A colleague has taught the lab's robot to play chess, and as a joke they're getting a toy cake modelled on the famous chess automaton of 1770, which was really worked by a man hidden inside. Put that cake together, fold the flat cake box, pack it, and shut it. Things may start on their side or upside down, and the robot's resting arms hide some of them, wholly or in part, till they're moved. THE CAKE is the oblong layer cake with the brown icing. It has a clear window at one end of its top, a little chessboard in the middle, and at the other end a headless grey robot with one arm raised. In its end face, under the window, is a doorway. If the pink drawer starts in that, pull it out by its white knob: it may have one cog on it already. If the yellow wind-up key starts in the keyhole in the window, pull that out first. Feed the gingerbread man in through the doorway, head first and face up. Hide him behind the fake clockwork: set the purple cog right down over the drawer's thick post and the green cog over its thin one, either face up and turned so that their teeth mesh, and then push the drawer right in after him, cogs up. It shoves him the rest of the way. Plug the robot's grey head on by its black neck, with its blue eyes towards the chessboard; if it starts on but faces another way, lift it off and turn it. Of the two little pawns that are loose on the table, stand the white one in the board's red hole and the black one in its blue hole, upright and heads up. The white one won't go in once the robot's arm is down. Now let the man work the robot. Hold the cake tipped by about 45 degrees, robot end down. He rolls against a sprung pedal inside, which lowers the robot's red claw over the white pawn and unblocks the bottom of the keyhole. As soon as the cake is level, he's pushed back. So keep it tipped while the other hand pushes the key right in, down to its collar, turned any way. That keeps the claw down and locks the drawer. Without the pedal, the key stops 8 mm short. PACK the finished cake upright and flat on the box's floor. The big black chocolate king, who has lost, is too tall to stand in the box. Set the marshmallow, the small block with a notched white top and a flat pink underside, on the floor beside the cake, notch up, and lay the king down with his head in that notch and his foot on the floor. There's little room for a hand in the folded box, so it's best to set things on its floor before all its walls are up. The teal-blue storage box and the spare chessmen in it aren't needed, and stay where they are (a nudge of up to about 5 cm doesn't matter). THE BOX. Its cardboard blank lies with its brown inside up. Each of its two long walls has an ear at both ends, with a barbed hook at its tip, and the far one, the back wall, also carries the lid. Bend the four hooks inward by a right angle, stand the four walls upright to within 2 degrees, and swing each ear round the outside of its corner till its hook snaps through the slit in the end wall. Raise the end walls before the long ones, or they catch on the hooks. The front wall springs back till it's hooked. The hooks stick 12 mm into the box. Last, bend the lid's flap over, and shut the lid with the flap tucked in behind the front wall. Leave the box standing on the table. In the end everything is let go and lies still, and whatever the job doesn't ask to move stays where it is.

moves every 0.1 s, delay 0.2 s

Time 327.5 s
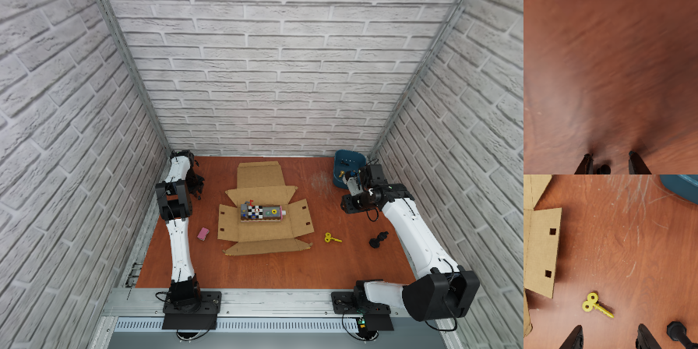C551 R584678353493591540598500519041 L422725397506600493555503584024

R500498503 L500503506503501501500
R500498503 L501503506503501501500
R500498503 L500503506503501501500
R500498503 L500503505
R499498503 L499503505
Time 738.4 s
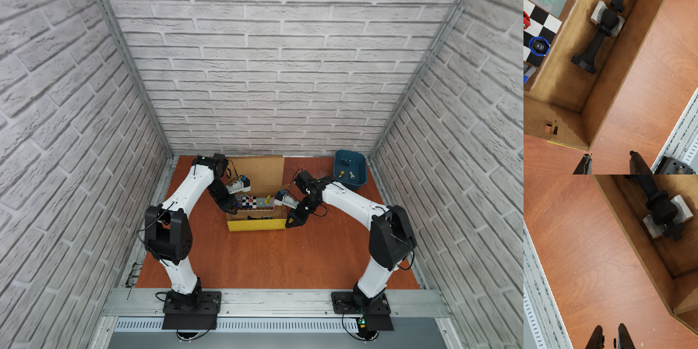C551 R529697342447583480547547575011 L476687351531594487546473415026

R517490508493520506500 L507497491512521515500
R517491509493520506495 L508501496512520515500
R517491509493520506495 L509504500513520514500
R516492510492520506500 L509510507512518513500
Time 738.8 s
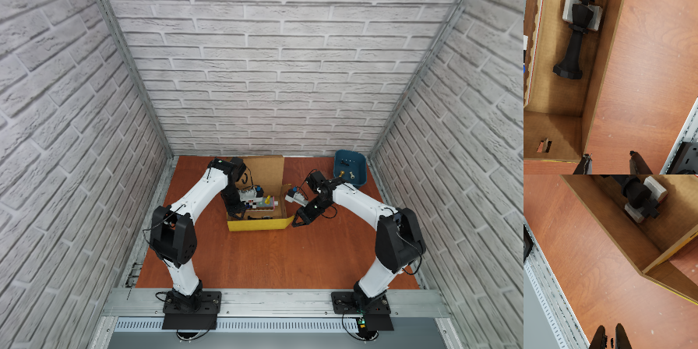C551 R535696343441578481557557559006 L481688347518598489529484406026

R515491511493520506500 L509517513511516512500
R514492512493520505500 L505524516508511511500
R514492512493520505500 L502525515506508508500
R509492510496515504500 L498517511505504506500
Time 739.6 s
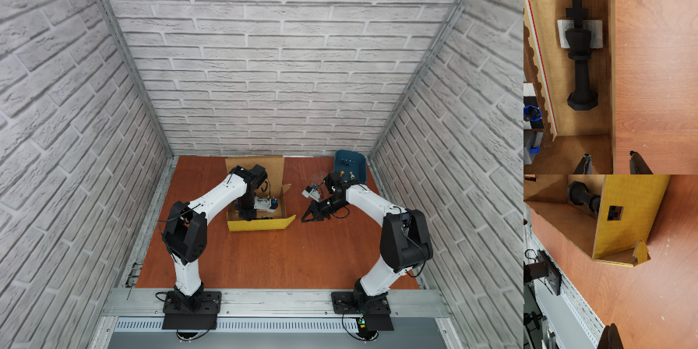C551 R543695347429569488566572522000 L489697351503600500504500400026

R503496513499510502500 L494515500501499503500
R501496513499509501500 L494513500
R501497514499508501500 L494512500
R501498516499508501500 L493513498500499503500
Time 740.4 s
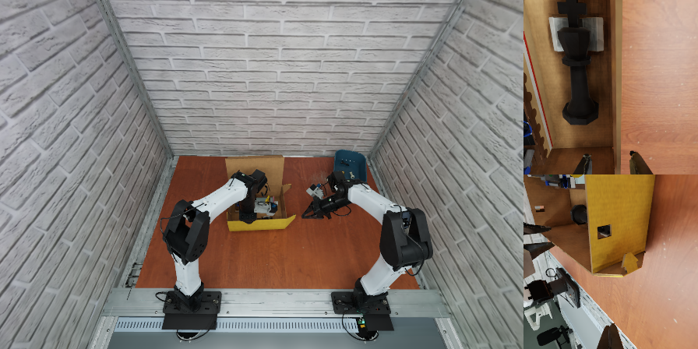C551 R544695351424565492565576503000 L489704351503600501503501400026

R502496511505502499500 L493504497500499503500
R502497510505502499500 L493504497500499503500
R502497509505502499500 L492504496499499503500
R502498509504502499500 L492504496499499503500
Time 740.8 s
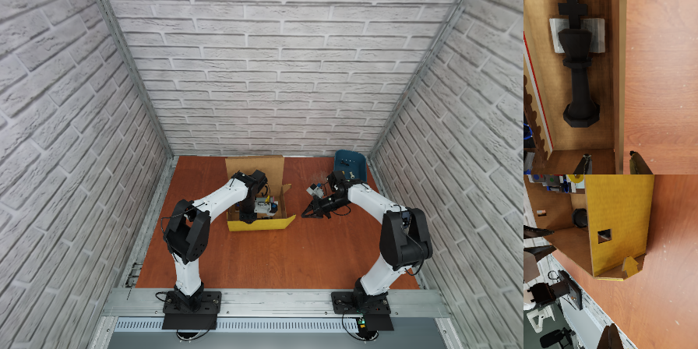C551 R544695352424564493565576502000 L489704352503600501503501400026

R502498509504502499500 L492504496499499503500
R502498509505502499500 L492504496499499503500
R502498509505502499500 L492504496499499503500
R502498509505502499500 L493503497499499503500
R502498509504502499500 L495501499
R502498508504501499500 L496500499
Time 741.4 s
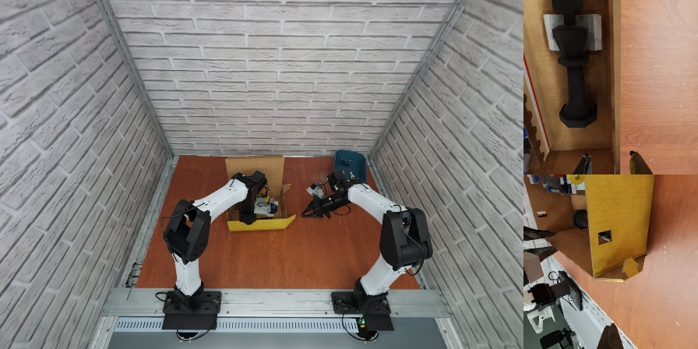C551 R544695352424564493564576501000 L488705351502600500503500400026

R502498507504501499500 L497500499
R502498507504501499500 L497500499
R502498507504501499500 L497500499
R502498507504501499500 L498500499
R502498507504501499500 L498500498
R503498506504501499500 L498500498
R502498506503501499500 L497500499
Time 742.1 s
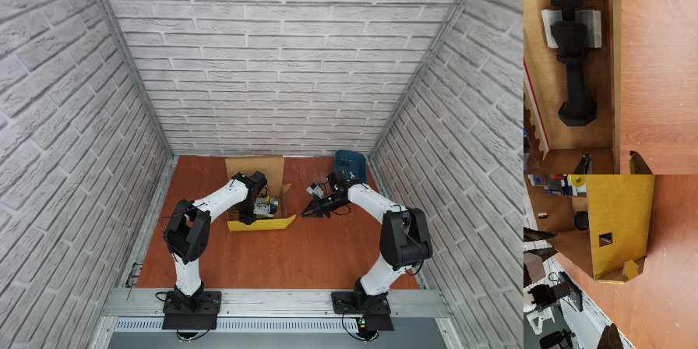C551 R544695353424564494564577502000 L488705351501600500503500400026

R502498504 L497500499
R502498503 L497500499
R502498503 L498500499
R502498503 L498500498
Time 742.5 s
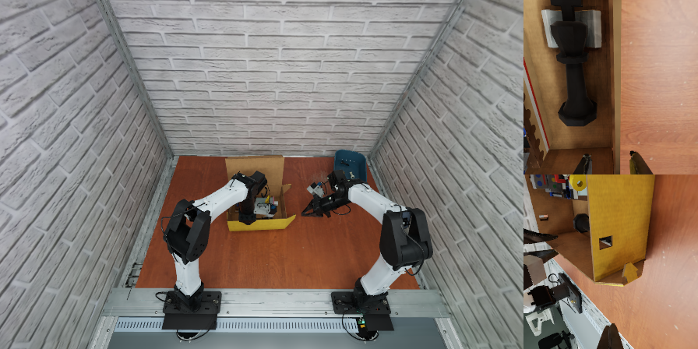C551 R544694353424564495564577502000 L488705351501600501503500400026

R501498503 L498500498
R501498503 L498500498500499501492
R501498503 L498500499500499501492
R501499502 L498499499500499501486
R501499502 L498499499500499500488
R501499502 L498499499500499500491
R501499502 L499499501501499500494
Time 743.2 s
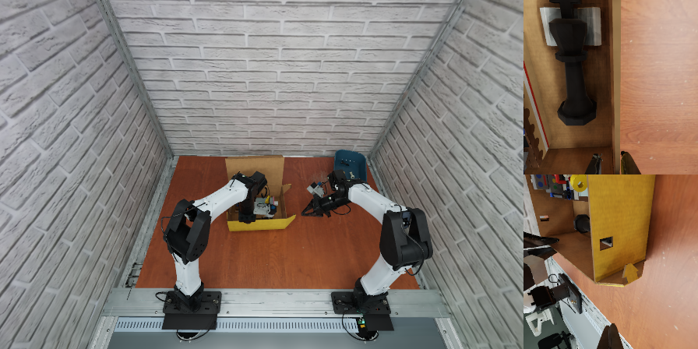C551 R544694354423564495564577502000 L487705351500600500503500400010

R501499502 L500499502
R502499502 L499499502
R501499502 L499499502
R501499502 L499499502
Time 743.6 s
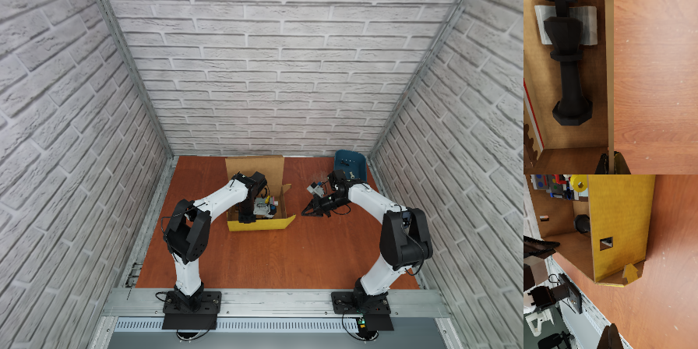C551 R544694354423564495564577502000 L487705350500600499505499400003

R501499502 L499498502
R501499502 L499498502
R501499502 L500499502
R501499501 L500499502
L500498502
L499498502
L499499502
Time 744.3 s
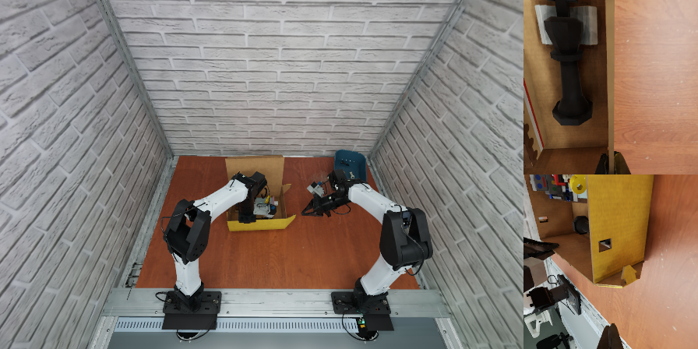C551 R544694354424565496565576503000 L487705350500600499505499400003

L500499502
L500499502
L500498502
L499499502
L500498502
L500499502
L500499502
L500498502
L500499502
L500499502
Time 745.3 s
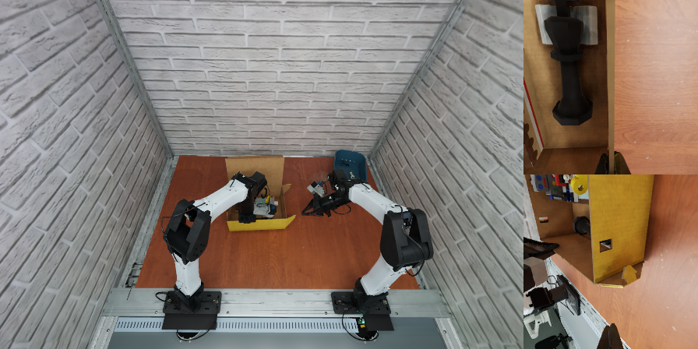C551 R544694354424565497565576503000 L487705350500600499505499400003

L500498502
L500499502
R491503492 L499503500
R481506485 L497507498500501500498
R476510479 L496511496
R472513479500498500500 L496515494
R481518489 L495519491497501501498
R489523497 L494523490496501501498
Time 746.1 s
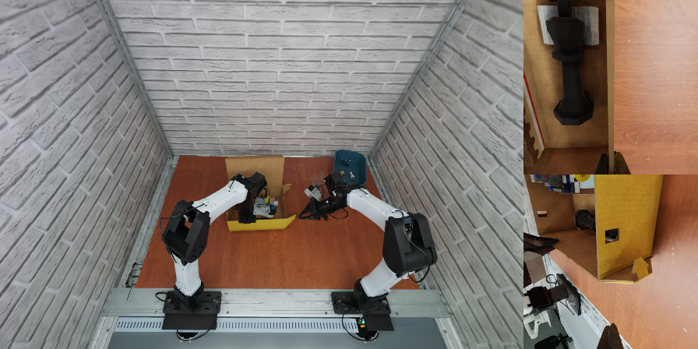C551 R539695349424565496565576504000 L487705350501600501505501400003

R496527502 L494523491495501501498
R497530503 L494522491494501502498
R499527509 L493522491493501503498
R502523514 L493522491493501503498
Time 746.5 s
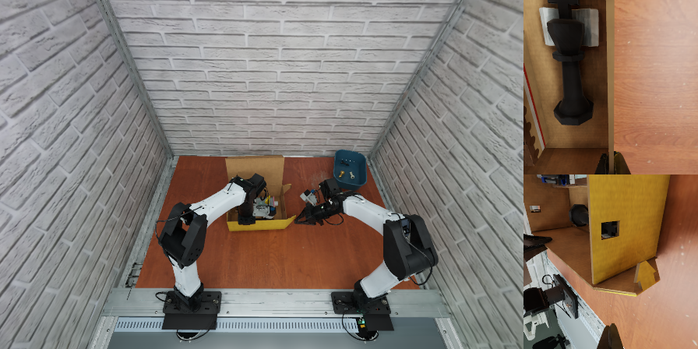C551 R536700347424565497565576505000 L487705350502600504505504400003

R501516519 L493522491493501503498
R499509525 L493522491493501503498
R493505525 L493522491493501503498
R489506521 L493522491493501503498
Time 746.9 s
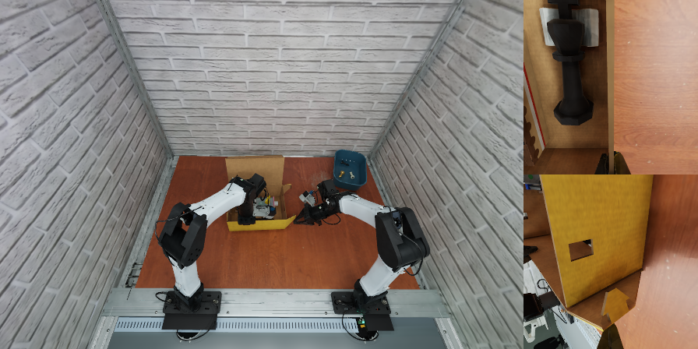C551 R537705351424565497565576503000 L487705350502600504505504400003

R486507516 L493522491493501503498
R484506514 L493522491493501503498
R482505508 L493522491493501503498
R481504505 L493522491493501503498
